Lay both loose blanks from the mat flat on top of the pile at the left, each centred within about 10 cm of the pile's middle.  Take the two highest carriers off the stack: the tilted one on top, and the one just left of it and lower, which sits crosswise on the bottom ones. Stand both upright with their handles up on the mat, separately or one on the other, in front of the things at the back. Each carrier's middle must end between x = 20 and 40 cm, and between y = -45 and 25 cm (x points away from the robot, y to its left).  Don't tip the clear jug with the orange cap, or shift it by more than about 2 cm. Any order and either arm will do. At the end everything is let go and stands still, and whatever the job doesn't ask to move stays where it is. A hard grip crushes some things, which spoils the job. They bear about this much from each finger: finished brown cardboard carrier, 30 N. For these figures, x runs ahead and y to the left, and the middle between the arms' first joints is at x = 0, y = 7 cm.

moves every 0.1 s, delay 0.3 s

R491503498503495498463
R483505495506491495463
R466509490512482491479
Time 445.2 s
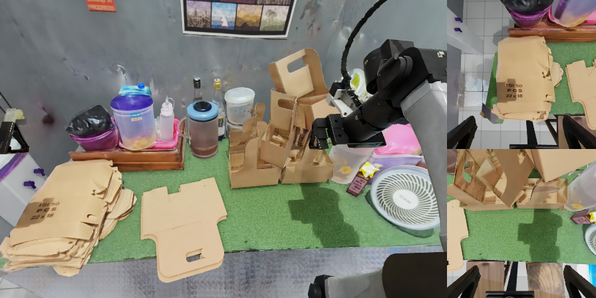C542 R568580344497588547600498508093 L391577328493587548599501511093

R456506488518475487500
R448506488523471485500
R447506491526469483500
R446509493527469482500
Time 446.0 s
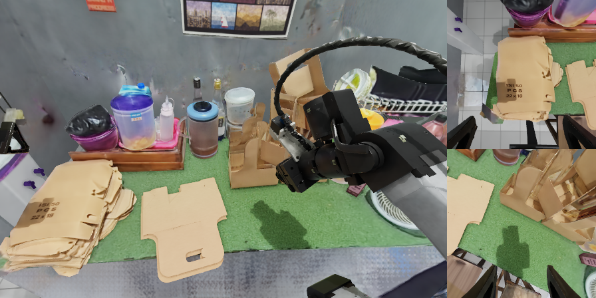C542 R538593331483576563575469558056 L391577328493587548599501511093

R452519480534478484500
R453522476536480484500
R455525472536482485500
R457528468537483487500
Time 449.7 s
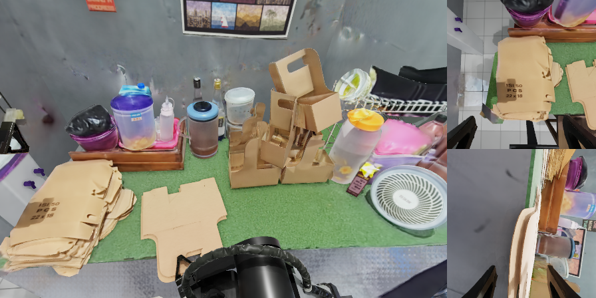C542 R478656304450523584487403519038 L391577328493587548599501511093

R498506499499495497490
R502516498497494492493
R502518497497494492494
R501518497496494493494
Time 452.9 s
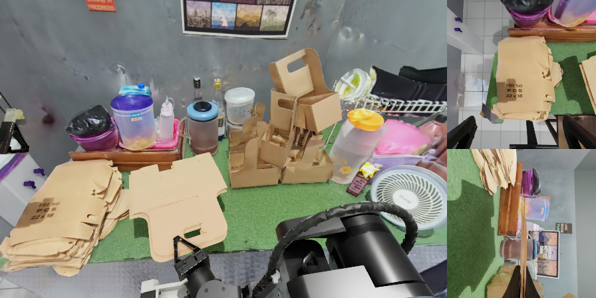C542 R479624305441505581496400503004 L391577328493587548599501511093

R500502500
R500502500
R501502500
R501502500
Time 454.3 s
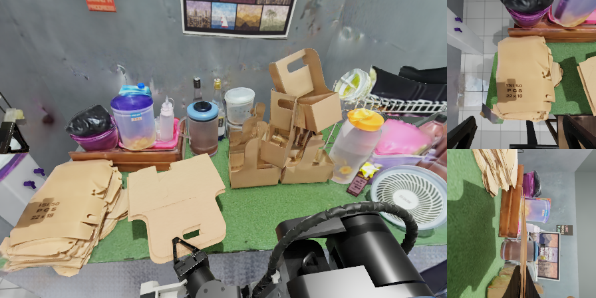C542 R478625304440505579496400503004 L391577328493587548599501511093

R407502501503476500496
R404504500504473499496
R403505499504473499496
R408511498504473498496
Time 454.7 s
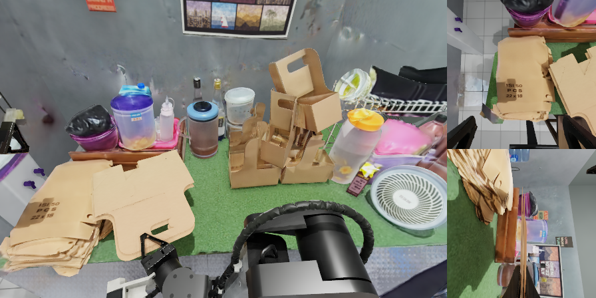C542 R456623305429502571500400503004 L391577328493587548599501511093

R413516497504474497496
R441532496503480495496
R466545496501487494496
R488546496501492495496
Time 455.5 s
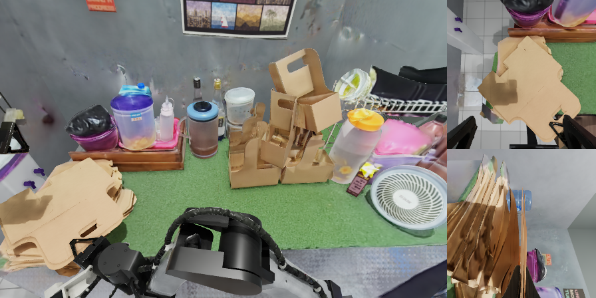C542 R416634304409503541497400501004 L391577328493587548599501511093

R498508503
R498508503
R498508503
R498507503
R499506502
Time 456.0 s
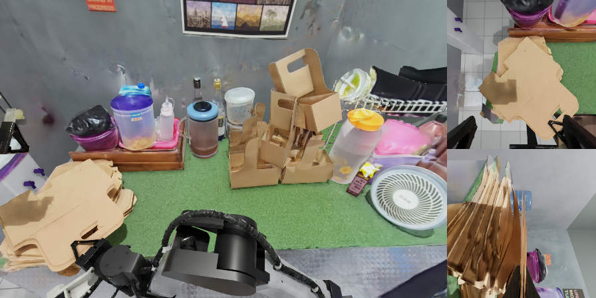C542 R415635304409502540498400500004 L391577328493587548599501511093

R499505501
R500504500
R500504500
R500503500
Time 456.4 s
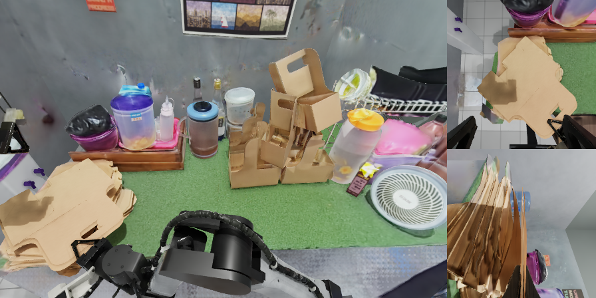C542 R415636305408500539500400500004 L391577328493587548599501511093

R500504500
R500503500
R500503500
R500503500
R500503500
R500503500
R500503500
R501503500
R500503500500500499536
R500503500500500499536
R501501500500500499525
hold
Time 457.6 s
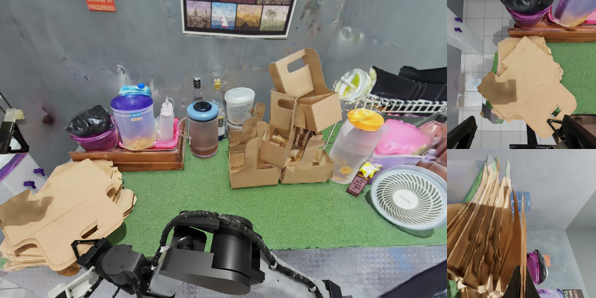C542 R415636305408501539499400500014 L391577328493587548599501511093

hold
hold
hold
R513500496
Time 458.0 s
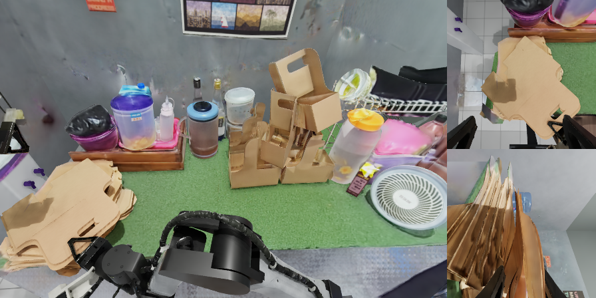C542 R414637305408501539499400500039 L391577328493587548599501511093

R524500491
R541499484
R550497480499501500500
R554467490492505510500
R552431501485509522500
R550403518478514531500
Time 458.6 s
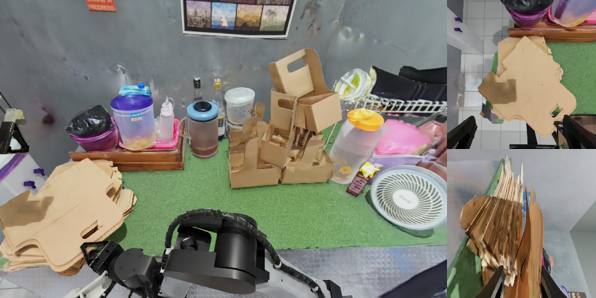C542 R427645303408511539489401501039 L391577328493587548599501511093

R550394529473518536500
R553402535470519534500
R556417539467519530500
R558430537465518526500
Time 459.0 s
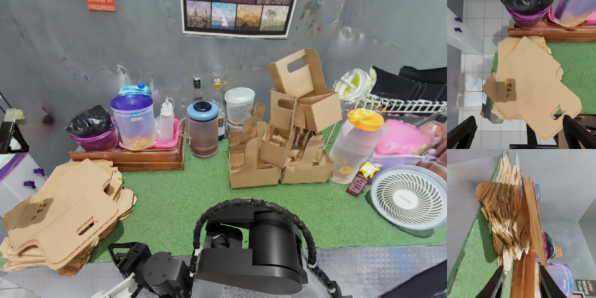C542 R443627303411504546505402518039 L391577328493587548599501511093

R557438535464517524500
R558445534463516523500
R558451535463515522500
R558453537463515523500
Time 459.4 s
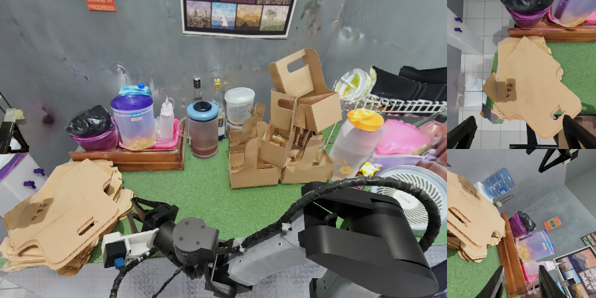C542 R459597315421495561539418543039 L391577328493587548599501511093

R558451537464516526500
R559455536464515528500
R559459534465514530500
R558465533467514532500
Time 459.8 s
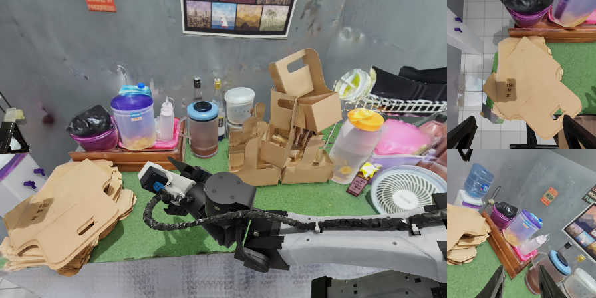C542 R478578329434500575565448556039 L391577328493587548599501511093

R557467532469514535500
R556469531472514537500
R555468531474514539500
R554468530477514540500
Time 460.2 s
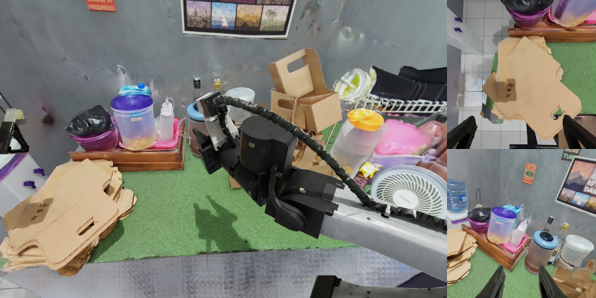C542 R498564344450508586585489551039 L391577328493587548599501511093

R551469530479514541500
R548475531480514541500
R547478532480514541500
R547477532481515542500
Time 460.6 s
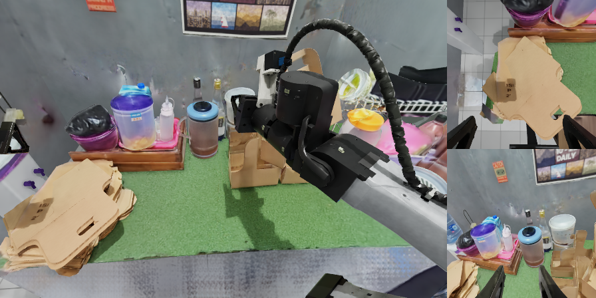C542 R519554358466513593590532529039 L391577328493587548599501511093

R548474532482516542500
R548476538483516541500
R549480544484516540500
R539494550488511531500
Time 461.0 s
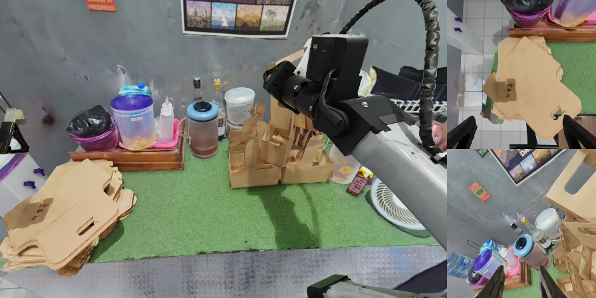C542 R537548372479522595574568500039 L391577328493587548599501511093

R527505552491505522500
R513509541496500513500
R505502532500498507500
R499491514504498503500
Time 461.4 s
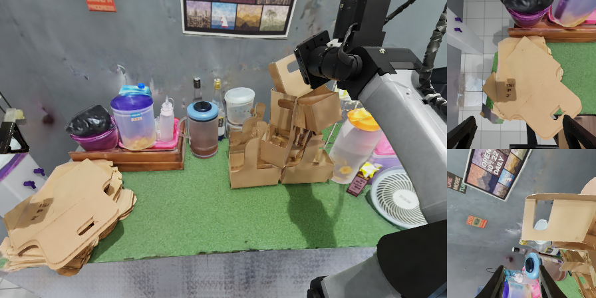C542 R553545388488530595549585479039 L391577328493587548599501511093

R498479504507498501500
R497476499508499500500
R498476499507499500500
R499477499507500500500
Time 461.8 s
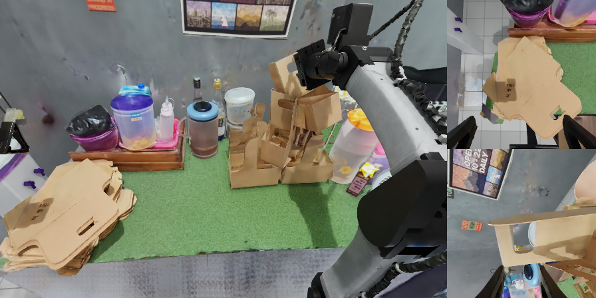C542 R556553398485537591541587471039 L391577328493587548599501511093

R499478499507500499500
R499485499505500499500
R500489500504500499500
R500491499504500499500
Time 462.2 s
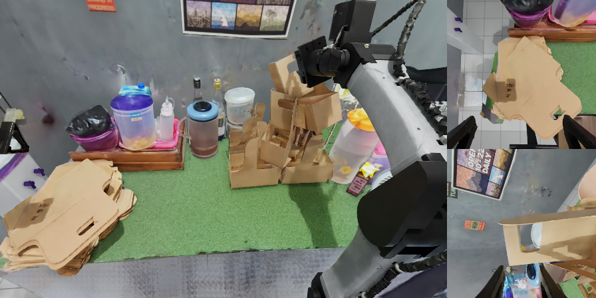C542 R556549398485535593541588474039 L391577328493587548599501511093

R500492499503500499500
R500495499
R501497498
R501497498
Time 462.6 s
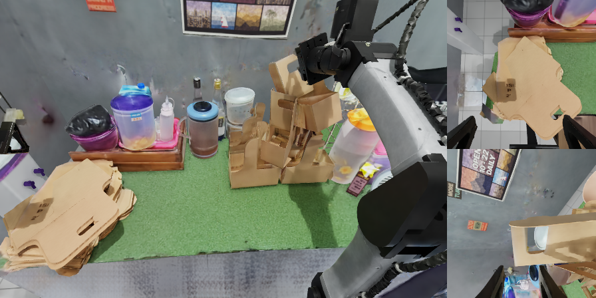C542 R556548399485532593541588476039 L391577328493587548599501511093

R500497498
R500498498
R501498498
R501498498
